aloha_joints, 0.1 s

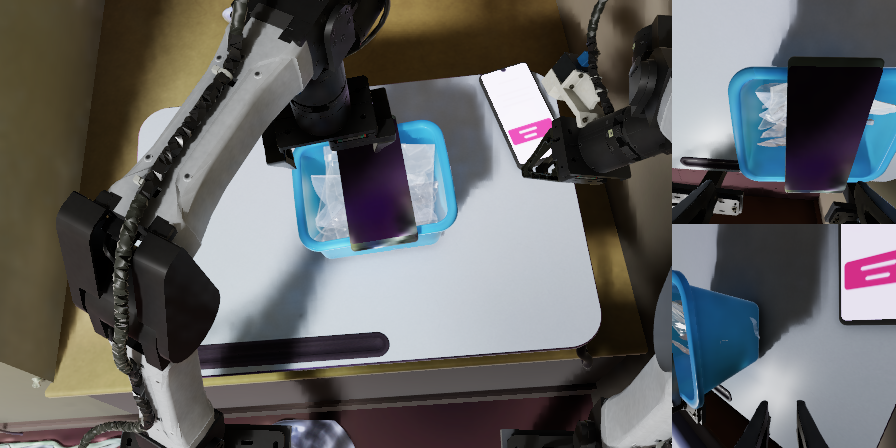R joints -7 102 72 -59 -36 -16, 332 -173 105, 10 58 -81, 19 -81 -55, 21. L joints -27 110 109 -88 0 -38, 321 63 186, 1 -1 -100, 19 -98 1, 93. Camera -37 -19 862, 37 10 -92, 3 -99 -10
[-0.477, 1.923, 1.905, -1.538, 0.005, -0.666, 0.99, -0.127, 1.774, 1.259, -1.027, -0.626, -0.282, 0.22]

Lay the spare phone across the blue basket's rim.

[-0.383, 1.823, 1.829, -1.554, 0.002, -0.547, 1.00, -0.127, 1.774, 1.259, -1.027, -0.625, -0.282, 0.22]
